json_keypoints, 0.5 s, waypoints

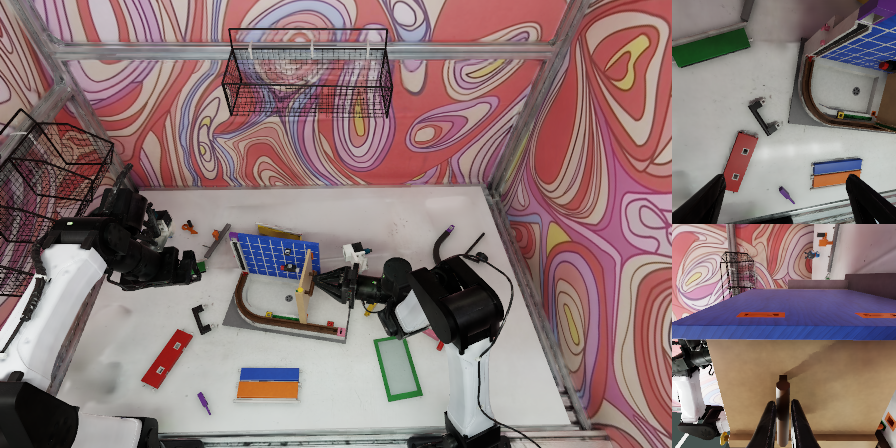R 331 -23 123, 19 98 0, 0 0 -100, 9. L 288 262 210, 26 -19 -95, -1 -98 19, 86. Camera -120 -59 872, 64 -1 -77, -1 -100 0
{"right": {"points": [307.4, -140.8, 123.0, 330.5, -23.0, 137.3, 330.5, -23.0, 108.6]}, "left": {"points": [255.8, 284.6, 323.7, 287.0, 210.1, 220.3, 288.2, 313.9, 200.0]}}

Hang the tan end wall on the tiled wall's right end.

{"right": {"points": [315.9, -141.9, 122.2, 339.2, -24.2, 132.0, 339.2, -24.2, 112.0]}, "left": {"points": [255.7, 284.6, 323.5, 286.7, 210.0, 220.2, 288.0, 313.8, 199.7]}}
